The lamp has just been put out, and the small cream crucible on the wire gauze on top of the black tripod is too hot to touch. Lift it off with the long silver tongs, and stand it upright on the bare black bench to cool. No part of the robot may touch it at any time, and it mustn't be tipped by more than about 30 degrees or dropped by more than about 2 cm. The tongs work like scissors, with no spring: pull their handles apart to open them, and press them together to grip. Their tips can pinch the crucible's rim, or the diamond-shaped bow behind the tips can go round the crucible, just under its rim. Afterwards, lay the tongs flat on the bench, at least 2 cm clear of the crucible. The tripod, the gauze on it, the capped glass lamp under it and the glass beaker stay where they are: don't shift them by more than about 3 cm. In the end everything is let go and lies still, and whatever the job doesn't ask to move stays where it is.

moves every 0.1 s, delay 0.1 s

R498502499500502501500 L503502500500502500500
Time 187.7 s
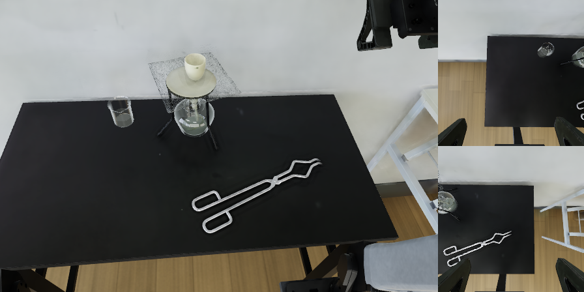C553 R561563347498587549600498509092 L413564334497589546599498511092

R497504498500504501500 L507503500500504500500
R494509494501510504488 L517507499501510499489
R489510492503515505488 L525509499502516498489
R485513488504518506485 L535511498504519498486
R485515486504519506490 L541511497505520497491
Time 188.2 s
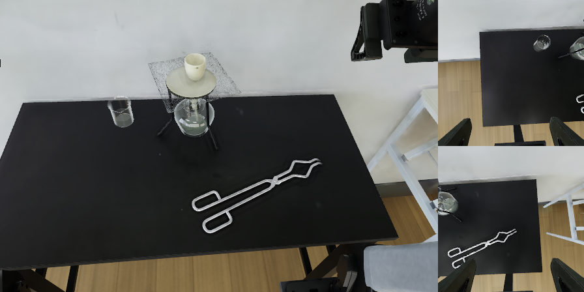C553 R559568346498588547600501503081 L417569334501590543600497505082

R489513488503518505495 L537508496505517497495
R490514490503517505491 L537509497505515497490
R489516491504517504491 L539511498505514497491
R487519488503517504495 L542514496503514497500
R492512491503515503500 L531509496503510497500
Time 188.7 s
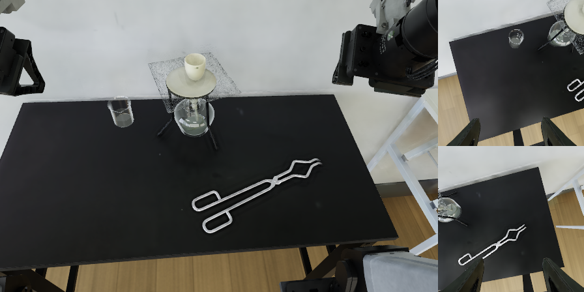C553 R551577340501588548599507485064 L433577333513589544598495480064

R493512493504516503490 L530510496503509497491
R492514493505516504490 L533512497503509496491
R489519490504516504495 L539515495503511496495
R494512493504514503500 L529510496502507497500
R494513495505515503491 L528511495502507497491
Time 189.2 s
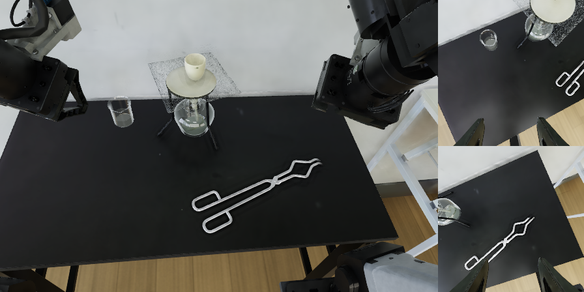C553 R545586335504588548595511471054 L447584332522588542593494464055

R492515495505516504491 L531513497503508497491
R489520492505517504495 L535517496502510497500
R494513495505515504500 L525512496502507498500
R495513497505516504490 L525513497502507498491
R493514497506516504491 L529516498502509498491
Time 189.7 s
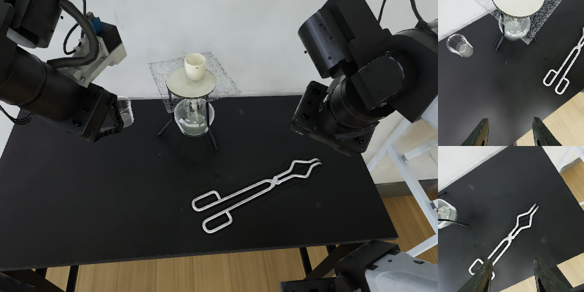C553 R540595332507588547591514460046 L458591331530587540588492452047

R490520495505516504500 L533521496501510498500
R494514497505514503500 L524517497500507498500
R494515499505515504490 L524519497500507499491
R492519499505515504490 L528521498501509498491
R491525497504516504495 L533526497500511498495
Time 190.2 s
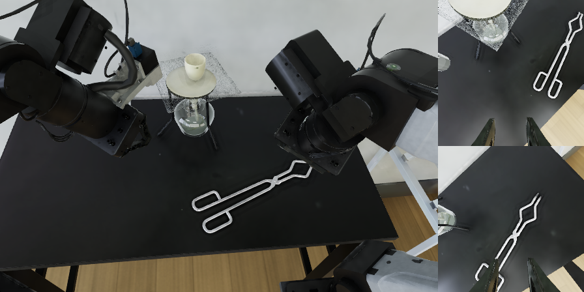C553 R535603329510587548582520447030 L471599330537585538580492440031

R495518498504514503500 L523521496499508499500
R495518500505514503491 L523522496499509498492
R493520501505515503491 L527523497500511497492
R492526499504515503500 L532530495499513498500
R495519500504513503500 L525523493499511498500
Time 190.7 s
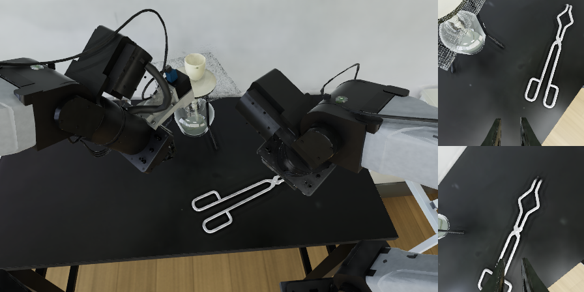C553 R531614327514587547573523436020 L481610330543584534572491431021

R496519501505514503500 L523524493499512498500
R495521503505515504500 L524526496501513497500
R495525502504515503500 L526532494500515498500
R496524502504515503500 L521533492499516498500
R497520503505513503500 L517528493499515498500
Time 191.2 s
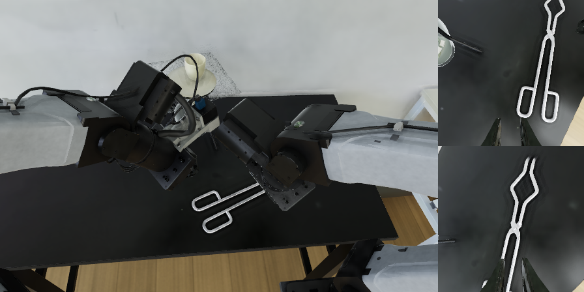C553 R528624327517588545561527425020 L490622329548583528561491421021

R499516503505512503500 L514522494500513498500
R500511503504509502500 L512516494500511498500
R500509503504507501500 L510513494500510497500
R500507503504506500500 L508511495500509497500
R500507503504505500500 L506511495499508498500
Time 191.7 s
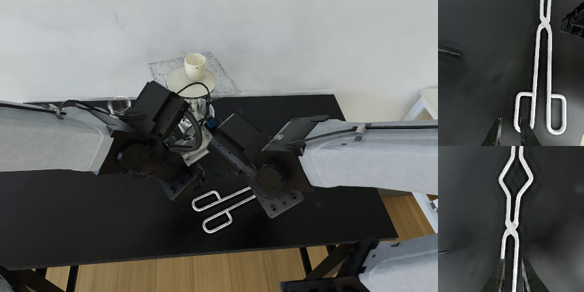C553 R527631327519588544550530419020 L494631329552583522551491415021

R500505504504505500500 L506509496500507498500
R500505503503504500500 L506508497500506498500
R501503503503503499500 L505505497500505498500
R501503503503503499500 L504506497499505498500
R501504503503503499500 L504506497500506497500
